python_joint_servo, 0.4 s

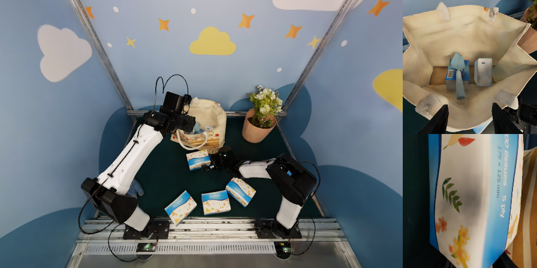R joints 39 109 49 21 -4 -77, 362 -7 43, 57 53 -64, 64 21 74, 45. L joints -24 94 103 -52 1 -4, 409 116 325, 66 -32 -68, -39 -92 5, 54. Camera -53 64 798, 63 -1 -77, 0 -100 1
right.servo_j([0.680, 1.908, 0.858, 0.366, -0.067, -1.338])
right.gripper.move(0.045)
left.servo_j([-0.425, 1.640, 1.802, -0.901, 0.016, -0.068])
left.gripper.move(0.054)

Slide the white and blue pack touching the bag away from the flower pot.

right.servo_j([0.760, 1.949, 0.905, 0.362, 0.001, -1.266])
right.gripper.move(0.044)
left.servo_j([-0.433, 1.383, 1.474, -0.819, 0.020, -0.006])
left.gripper.move(0.061)
